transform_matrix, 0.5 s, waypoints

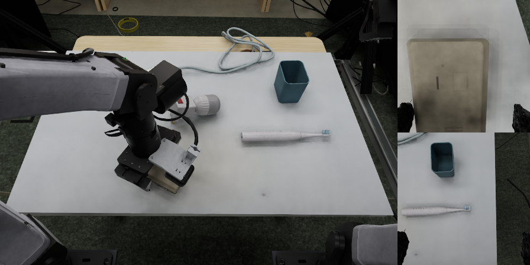R 280 -298 309, 47 -2 -88, -2 -100 1, 94. L 189 82 38, -9 -9 -99, -88 47 4, 83. Camera -70 -5 567, 56 0 -83, 0 -100 1
right matrix: 0.881 -0.021 0.473 0.280 -0.015 -1.000 -0.016 -0.298 0.473 0.007 -0.881 0.309; gripper: 0.094
left matrix: -0.466 -0.881 -0.089 0.189 -0.877 0.473 -0.087 0.082 0.119 0.037 -0.992 0.038; gripper: 0.083

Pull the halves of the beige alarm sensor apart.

left matrix: -0.461 -0.885 -0.064 0.196 -0.879 0.466 -0.106 0.076 0.124 0.008 -0.992 0.035
